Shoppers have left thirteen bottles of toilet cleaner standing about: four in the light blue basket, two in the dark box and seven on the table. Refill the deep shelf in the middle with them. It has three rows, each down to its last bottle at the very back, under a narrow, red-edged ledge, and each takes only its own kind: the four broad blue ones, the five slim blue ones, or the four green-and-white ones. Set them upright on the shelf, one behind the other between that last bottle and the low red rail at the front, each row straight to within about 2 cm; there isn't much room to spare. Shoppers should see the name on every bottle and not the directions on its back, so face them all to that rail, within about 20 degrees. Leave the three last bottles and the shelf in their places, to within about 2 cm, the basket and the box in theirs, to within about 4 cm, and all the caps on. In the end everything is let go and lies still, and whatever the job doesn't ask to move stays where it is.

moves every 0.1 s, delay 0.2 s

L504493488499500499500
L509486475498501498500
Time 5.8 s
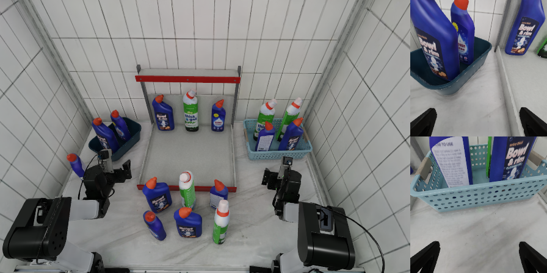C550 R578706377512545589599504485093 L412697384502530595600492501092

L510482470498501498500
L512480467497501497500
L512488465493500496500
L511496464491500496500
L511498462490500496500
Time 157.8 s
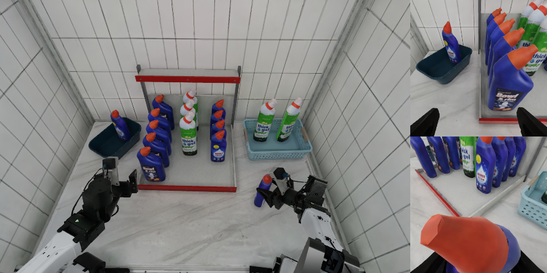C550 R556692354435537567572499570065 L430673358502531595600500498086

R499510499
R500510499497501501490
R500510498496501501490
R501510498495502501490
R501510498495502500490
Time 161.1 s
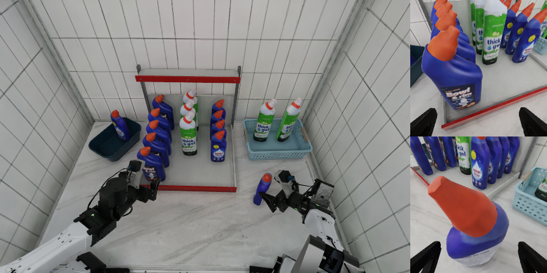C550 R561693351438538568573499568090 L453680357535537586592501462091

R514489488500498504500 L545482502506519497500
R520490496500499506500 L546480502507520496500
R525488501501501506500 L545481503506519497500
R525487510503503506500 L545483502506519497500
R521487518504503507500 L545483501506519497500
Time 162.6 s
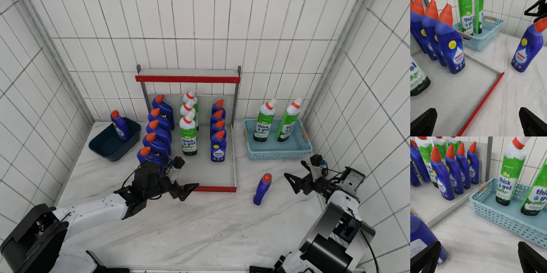C550 R586683369446528580583501556090 L493683358579537549554498416092

R520488549506508503500 L545491497504520497500
R515489536505507502500 L534491496504516498500
R515488536505507502500 L534492495504516498500
R516487539505508502500 L535494495503517498500
R517487547506508502500 L541498496502519499500
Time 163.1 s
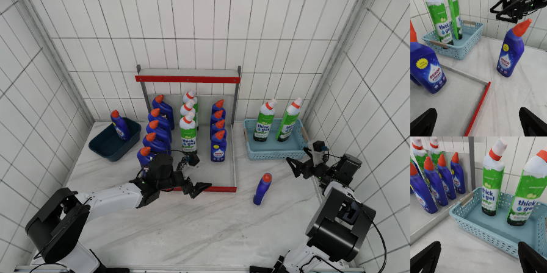C550 R592681383451522585587501550091 L504682358587534535537499407092

R513492536504507502500 L532500494501516500500
R514492535504507502500 L532501492501516500500
R515490538505508502500 L534501491501517500500
R517489546506509502500 L540502493501519500500
R512493535504507502500 L531503492500516501500
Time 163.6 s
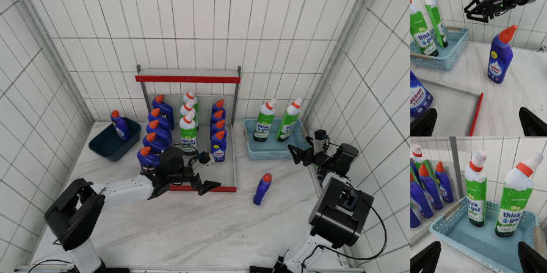C550 R597678397457518589590501544091 L516682359592533520521500402092

R512492535504507502500 L531504491500517501500
R514491538505508502500 L534504490500519501500
R515491541506508502500 L538505492500519501500
R513494538505508502500 L540508490500521501500
R512495532504507502500 L536509488499520502500
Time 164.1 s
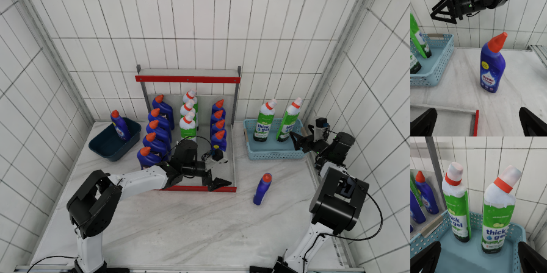C550 R601675412463513592593500537091 L528682360595532504503502400092

R511494528504507502500 L533509488499519502500
R509495523504506502500 L525509487498516502500
R506499515503504501500 L521509486498514502500
R504501509502503501500 L518509487498513502500
R503501506 L518508488498512501500
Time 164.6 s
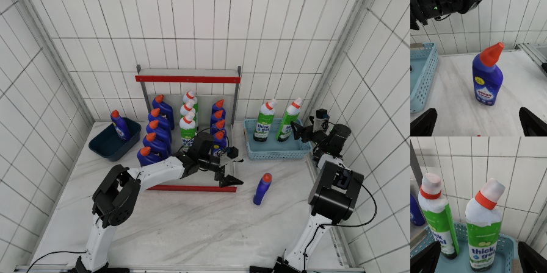C550 R604673421468509594595500532091 L538683360594533487486502401092

R502501505 L516508488498511501500
R502501505 L514509488498510501500
R502500505 L514508488498509501500
R501500505 L514507489498509501500
R500500503 L513507489498508501500
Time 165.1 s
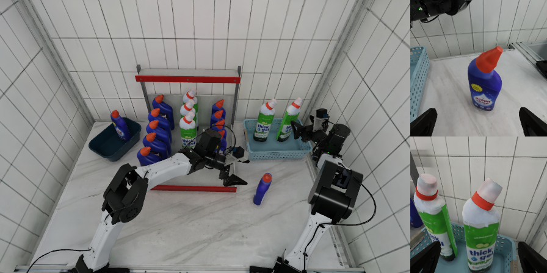C550 R605673421469509595595500531091 L543683360592533479478502403092

R500499502 L510507489498507501500
L507508489498506501500
L506507490498505501500
L507507491499504501500
L507506491499504500500
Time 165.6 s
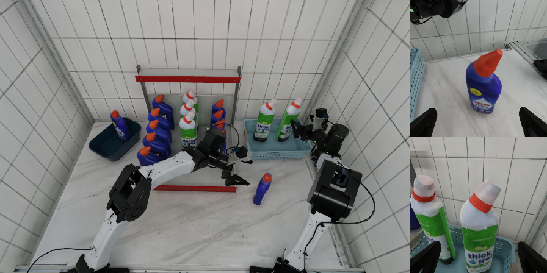C550 R605673422470507595595500530091 L544684359591534476474501403092

L507506491499504500500
L506505492499504500500
L503503495
hold
hold
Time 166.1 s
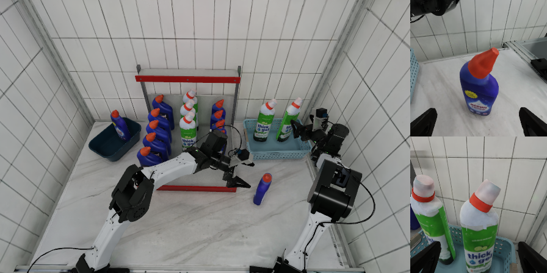C550 R605673422470507595595500530091 L546685357590534472471500404092

hold
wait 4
L511505497500498500500
L522510494500496500500
L530514492500496500500
L534517492500495500500
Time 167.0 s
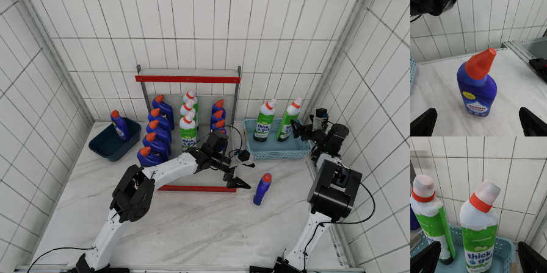C550 R605673422470507595595500530091 L548686356590533472470501405092

L530515497500495500500
L525511502501494500500
L520507505501494499500
L518505505501495499500
L513504504501496499500
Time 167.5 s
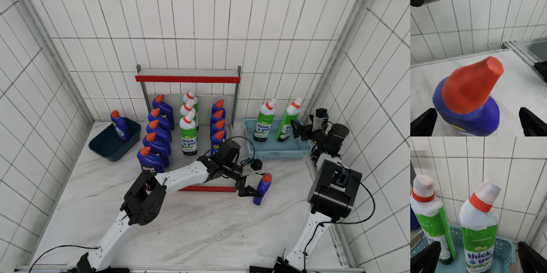C550 R605673422470508595595500530091 L558692351590534472471500404092

L509503504501496500500
L505502504500496500500
L504501504500496500500
L504501504500497500500
L504501504501497500492
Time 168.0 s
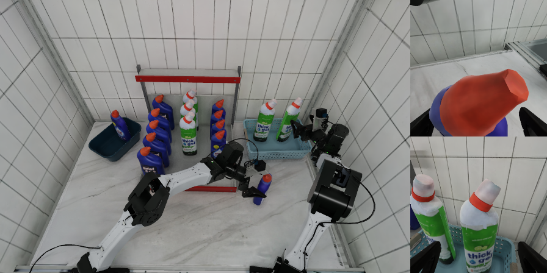C550 R605673422470508595595500530091 L561693351590533473471500404092

L503501503501498500492
L502501502500498500495
hold
hold
hold
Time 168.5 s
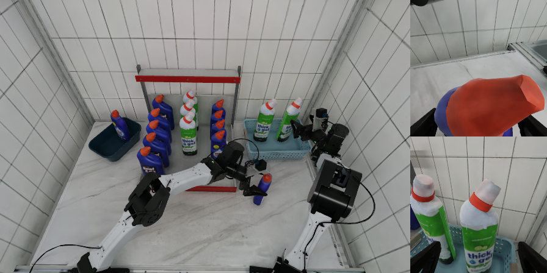C550 R605673422470508595595500530091 L561692352591533476474501403084

L500502499500500500460
L500502499500501500460
L499502499500500500460
L499502499500500501460
L499503499500500501460
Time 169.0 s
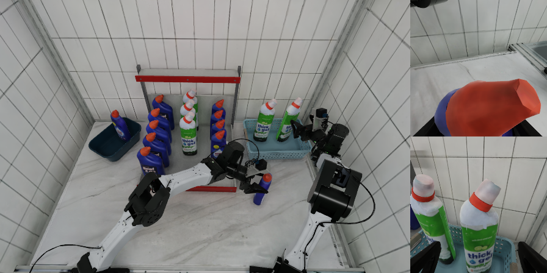C550 R605673422470508595595500530091 L562692352591533476474501403065

L499491500
L499480499
L499466499
L499453499
L500454499501501497490
L501456499503502494490
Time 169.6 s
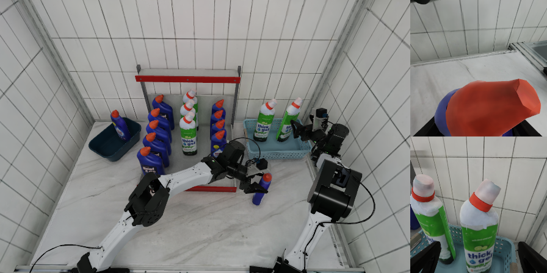C550 R605673422470508595595500530091 L561692352590538476476497403065

L501462499504502493490
L501463499504502493490
L503460500505502492490
L503460500505502491490
L503461500505502491490
